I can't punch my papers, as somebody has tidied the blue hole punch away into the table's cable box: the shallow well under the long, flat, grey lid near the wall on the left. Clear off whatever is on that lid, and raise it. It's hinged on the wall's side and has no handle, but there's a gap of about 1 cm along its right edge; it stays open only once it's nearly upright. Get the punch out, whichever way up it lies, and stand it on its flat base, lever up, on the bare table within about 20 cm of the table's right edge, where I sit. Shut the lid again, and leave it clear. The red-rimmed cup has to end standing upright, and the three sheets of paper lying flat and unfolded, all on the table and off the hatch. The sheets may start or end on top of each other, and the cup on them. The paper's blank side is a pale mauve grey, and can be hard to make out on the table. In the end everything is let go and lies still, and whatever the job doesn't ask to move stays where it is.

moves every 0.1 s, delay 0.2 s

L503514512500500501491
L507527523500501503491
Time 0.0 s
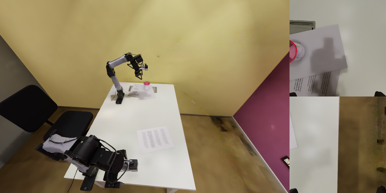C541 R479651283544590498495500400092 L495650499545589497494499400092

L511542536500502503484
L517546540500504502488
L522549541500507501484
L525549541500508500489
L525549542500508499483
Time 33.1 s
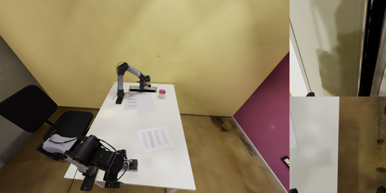C541 R479651283544590498495500400092 L495714539499593538487538408050

L505460558510496495500
L504470556506497497500
L501481550501499500500
L500488543497500501500
L499492536496501501500
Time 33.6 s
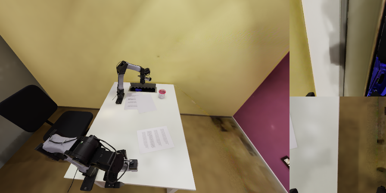C541 R479651283544590498495500400092 L497703558502592539493540408050

L498493521497502501500
L498494509
L497485495498501500500
L496475490498500500500
L493468479494500497500
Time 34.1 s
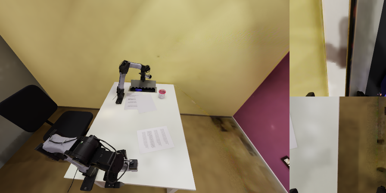C541 R479651283544590498495500400092 L498702566502593536492536407050

L490465468490501494500
L486469461486501490511
L484471459484501486511
L487479468487500488506
L484489469486500490507
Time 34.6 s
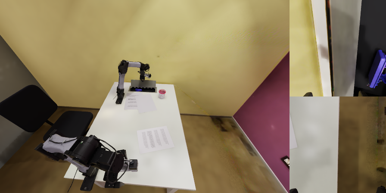C541 R479651283544590498495500400092 L497695558508596526491526404060

L485495472486500492507
L484495471486501492500
L488491478490501492500
L489489480492501492507
L490489481492501493507
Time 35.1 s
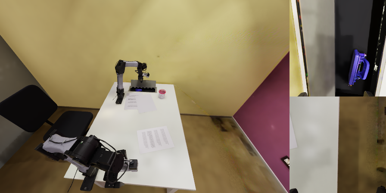C541 R479651283544590498495500400092 L493694551516598511493512401067

L489491481492501494500
L489491481493500494500
L488491481493500494500
L489490481493500494500
L490490483494500494500
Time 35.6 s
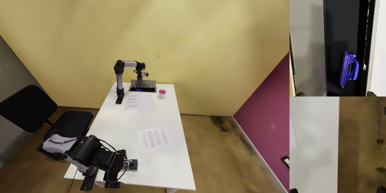C541 R479651283544590498495500400092 L491694547521598503492505400073

L491491485495501495500
L491492487496501496500
L492492490498500497500
L492492491498500497500
L492492491498499497500
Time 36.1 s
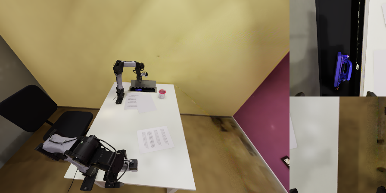C541 R479651283544590498495500400092 L491694545524597499492501400073

L493491491499499497500
L494492493
L497495495
L498500497
L499503499
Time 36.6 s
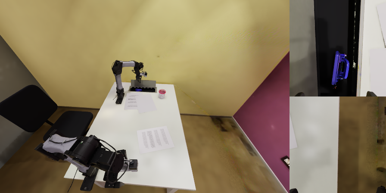C541 R479651283544590498495500400092 L489691543527596499492501400073

hold
hold
hold
L498513500500502502500
L495526499500504504500
L492544499501507506492
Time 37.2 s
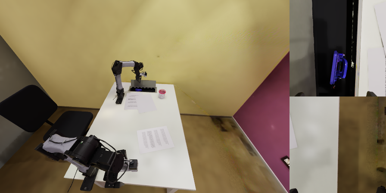C541 R479651283544590498495500400092 L488692542527596497492500400073

L492553502503510506492
L496554508505511506490
L498552512507511505494
L502540514508509504500
L503530514509508503500
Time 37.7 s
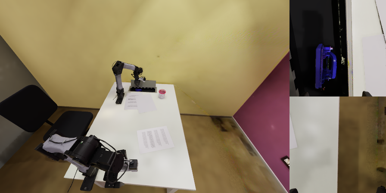C541 R479651283544590498495500400092 L482710537516598489484492402061

L505518515508506501500
L505513513507504501500
L504510510506503502500
L502509509505503502500
L501509507504503503500
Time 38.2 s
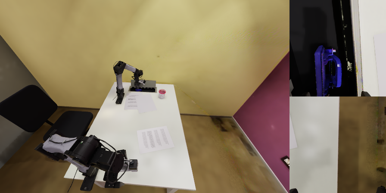C541 R479651283544590498495500400092 L482715539516598492479496402061

L501509507504503503500
L501508505503502502500
L501504504503501501500
L501502502
hold
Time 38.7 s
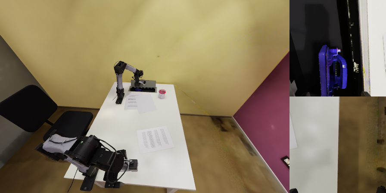C541 R479651283544590498495500400092 L482717541514599495478499402061

hold
hold
hold
L502513499
L503522500
L504523500
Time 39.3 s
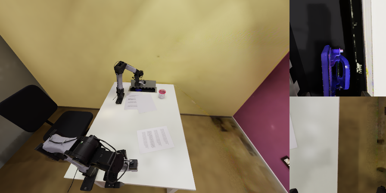C541 R479651283544590498495500400092 L483718541514599496477500403061

L504520502
L505516505
L504515505
L503514504
L503511503
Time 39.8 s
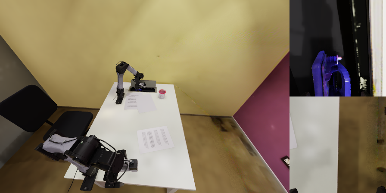C541 R479651283544590498495500400092 L482727540513599495476498403061

L503506503
L503506503
L503507502
L502509501
L501509500
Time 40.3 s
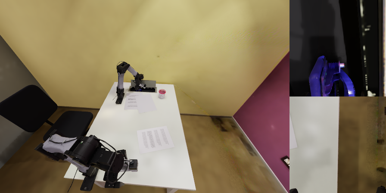C541 R479651283544590498495500400092 L483731541514599496476499403061

L502506501
L502503502
L502501502
hold
hold
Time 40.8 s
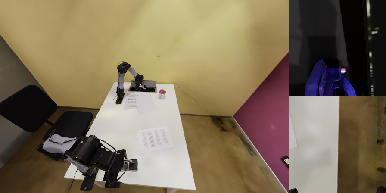C541 R479651283544590498495500400092 L483733541514599496476499403061

hold
L501500500499498500460
L501500500499498500460
L501500500499499500473
L498502497498499501482
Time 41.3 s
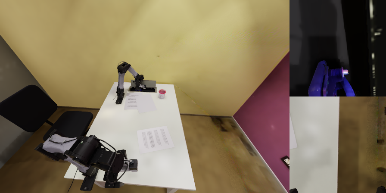C541 R479651283544590498495500400092 L484733542515599498477501403033

L498501497498499501482
L498501497498499501482
L498489497
L498476497
L498460498
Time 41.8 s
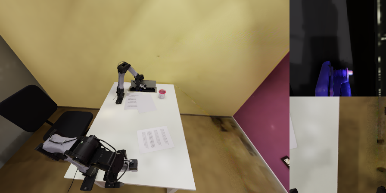C541 R479651283544590498495500400092 L484733542515599498477501403033

L502444501
L507430506503501496490
L507424506504501495490
L503443502503501497490
L499463498
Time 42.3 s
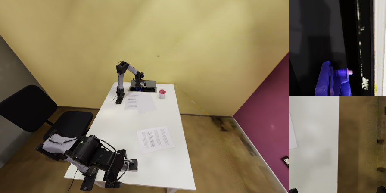C541 R479651283544590498495500400092 L484720542513599495478498402033

L497478496
L499481499
L502481502502501497490
L504481504503501496490
L505481504504501496490
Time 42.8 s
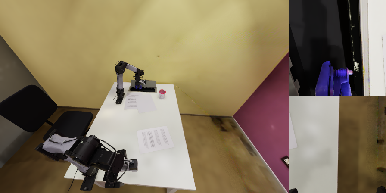C541 R479651283544590498495500400092 L483715541510599493478495403033

L505484504503501496490
L503491503502501497490
L501498501
L500502499
L500502499
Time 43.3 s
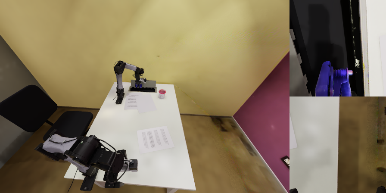C541 R479651283544590498495500400092 L484710542514599496478499402033

hold
L500502499
L500502499
L500502499
hold
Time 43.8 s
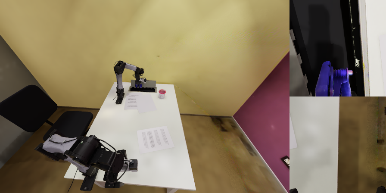C541 R479651283544590498495500400092 L484710542514599496477499403033

hold
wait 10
R500503514501500498500 L500489493499499500490
R500506527502499496500 L499478485498498500490
R500508539504499494495 L499468477497497500490
R500505542504501491495 L498460470495496500490
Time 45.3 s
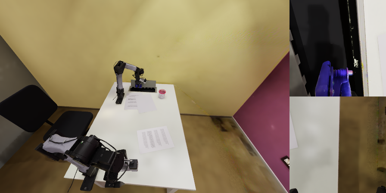C541 R479653287543590501497502400092 L484710541514599495477499403033

R503502538503504490500 L498459469495496500490
R505503536504505490500 L500462468494495499490
R506504535504506490500 L500467465493494499490
R506505536505507490500 L500470463493493499490
R506501526504507490500 L500475471494494500490
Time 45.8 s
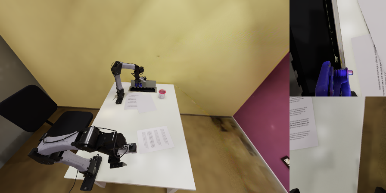C541 R477658308549587509504508400088 L484697528517598491478495402033

R507499525504507490493 L503479470494493499490
R507500528505507490493 L506482467494492498490
R505502536506505490500 L508483461493491497490
R505501527505506491500 L505486467494492497490
R505499525506507490500 L503492467493491498490
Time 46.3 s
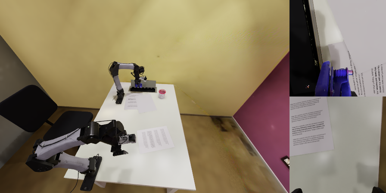C541 R476661322553584513505512401082 L487692517520597487481491402033

R505499528507507489500 L503498464492490499490
R503501537508505489500 L506499459492490498490
R505498528507506491500 L508497468494491497490
R506497527508507491495 L512495471494490496490
R506499530509507491495 L515495470494490495490
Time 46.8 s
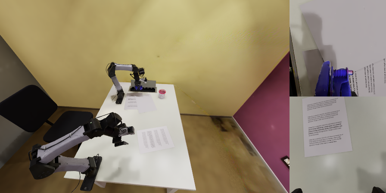C541 R474664336557580519507518402082 L487691502522596481487483402033

R503505539509505492500 L516496464493490494490
R504505531507505493500 L514496470494491494490
R506505531508505493500 L514494471493491494490
R505504533509505493500 L516493469492490495490
R502506540511504493500 L516494463491491495490
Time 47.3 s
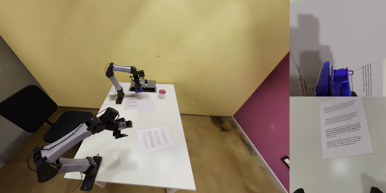C541 R473666349562574526508527404078 L489691490525594476493477403033

R503504533509504494500 L515494470492492495490
R502504532510505495500 L515493470492491495490
R501502535512505494500 L515492467491491495490
R497505541513504494500 L516492461490492495490
R500505533511504495500 L514492469491492495490
